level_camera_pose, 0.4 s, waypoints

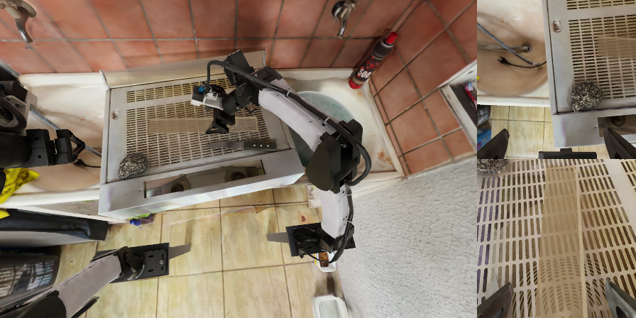R -72 548 358, -70 71 -6, -6 2 100, 87. L -373 396 178, -6 88 47, 99 1 12, 92. Camera 722, 4 93 37, 100 -5 0
R482637339430571494494502600087 L407599294494588547599501512092

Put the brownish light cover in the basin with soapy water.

R481644340430572494495503600087
